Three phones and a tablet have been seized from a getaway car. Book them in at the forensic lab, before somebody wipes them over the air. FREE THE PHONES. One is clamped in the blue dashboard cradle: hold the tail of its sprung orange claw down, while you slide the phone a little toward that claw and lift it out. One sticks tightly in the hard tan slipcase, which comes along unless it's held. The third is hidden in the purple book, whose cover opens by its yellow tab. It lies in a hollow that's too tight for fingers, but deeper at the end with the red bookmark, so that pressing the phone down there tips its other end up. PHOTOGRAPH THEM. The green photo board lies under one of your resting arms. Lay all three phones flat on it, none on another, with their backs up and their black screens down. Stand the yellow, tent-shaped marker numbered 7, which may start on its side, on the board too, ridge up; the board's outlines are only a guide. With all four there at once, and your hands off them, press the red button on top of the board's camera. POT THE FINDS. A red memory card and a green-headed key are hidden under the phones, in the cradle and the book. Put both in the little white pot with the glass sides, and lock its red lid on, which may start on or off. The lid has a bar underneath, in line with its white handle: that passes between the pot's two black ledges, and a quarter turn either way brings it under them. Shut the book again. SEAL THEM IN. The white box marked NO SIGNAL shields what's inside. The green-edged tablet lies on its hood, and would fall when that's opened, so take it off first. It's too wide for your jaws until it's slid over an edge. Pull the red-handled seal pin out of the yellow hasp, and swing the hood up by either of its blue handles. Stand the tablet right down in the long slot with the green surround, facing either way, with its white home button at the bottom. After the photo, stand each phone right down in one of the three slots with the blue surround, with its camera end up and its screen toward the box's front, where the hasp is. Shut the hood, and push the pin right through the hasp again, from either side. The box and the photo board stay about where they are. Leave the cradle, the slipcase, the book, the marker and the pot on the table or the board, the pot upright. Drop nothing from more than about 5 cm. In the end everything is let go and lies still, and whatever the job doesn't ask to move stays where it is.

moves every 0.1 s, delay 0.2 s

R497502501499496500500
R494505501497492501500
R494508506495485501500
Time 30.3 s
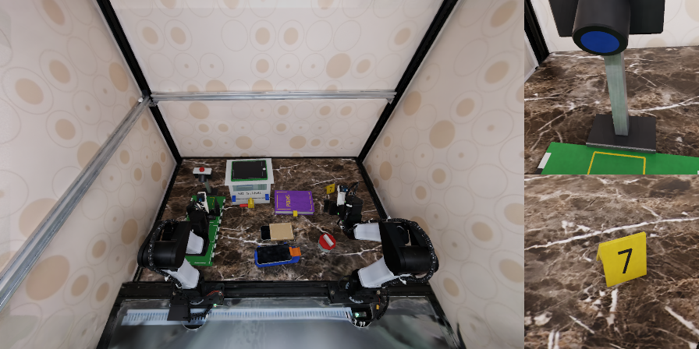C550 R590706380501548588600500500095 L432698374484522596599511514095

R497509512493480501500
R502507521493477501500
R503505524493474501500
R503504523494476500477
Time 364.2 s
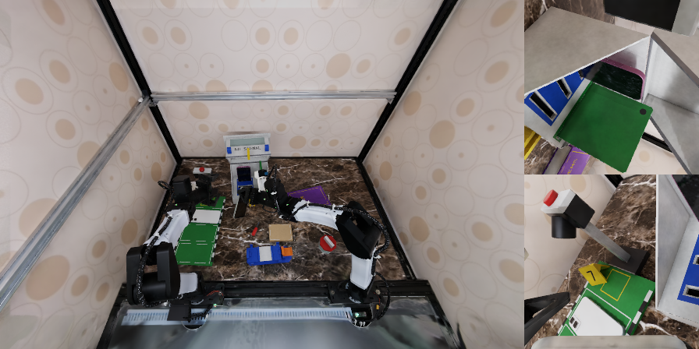C550 R479680373423535554562563547071 L452676380549542576502412547094

R503455515523515490490 L498513496492498499500
R503458516522515490490 L499514496492498499500
R503464516521515489490 L498514496492498499500
R502470518520516489490 L499513496493498499500
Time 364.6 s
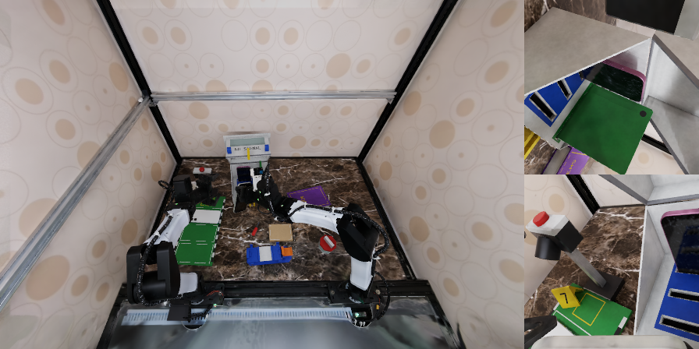C550 R478674376436534569576544549071 L452677380549543576502412548094

R501477520518516488490 L499509497495499499500
R502484522517517487490 L500504498
R503485523517517488490 L500502499
R503485527517518489490
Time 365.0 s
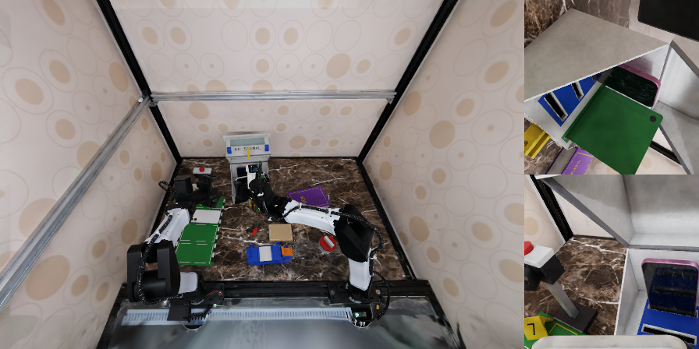C550 R478668380450528582586524544071 L452680379548547574500416553094

R502484529516519491490
R501487534516519495490
R502490537515518498490
R503496538512516501490
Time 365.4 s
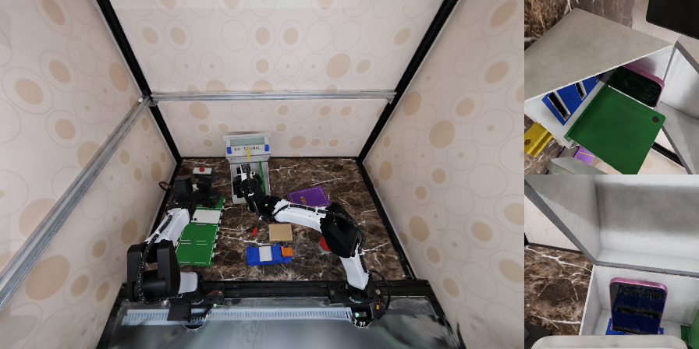C550 R477670388468524592595504532071 L452680379548548574500416554094

R505498537510514503490
R506495530508511505490
R508493527507510506490
R507491523506508507490
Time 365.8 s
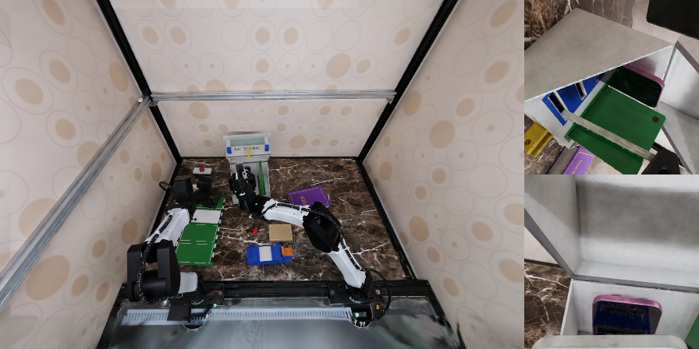C550 R475676396481517597598495520071 L452680379548548574500416554094

R504491520506506508490
R504492517505504508490
R504494514505503507490
R504493513504503507490
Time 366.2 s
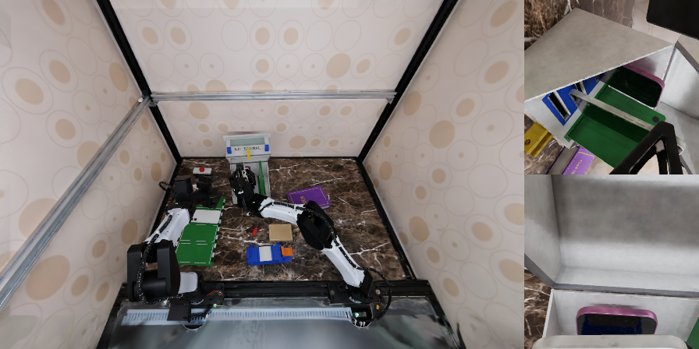C550 R476678402487515598599495514071 L452680379548548574500416554094

R503492512504503507490
R503491511504502507490
R504494510504502506490
R504495509503502505490
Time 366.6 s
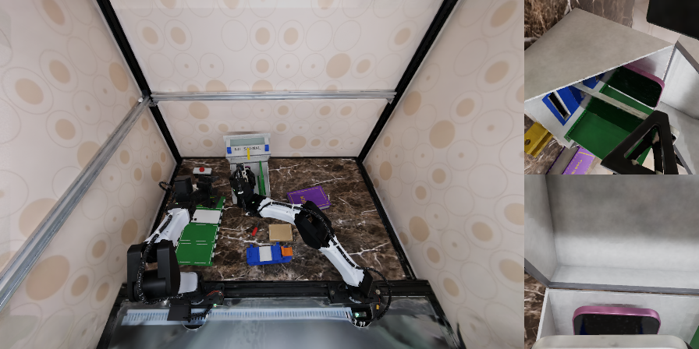C550 R476680403488514598599496512071 L452680379548548574500416554094

R504495508503502505490
R504496508502501504490
R504496508502501504490
R504496508502501504490
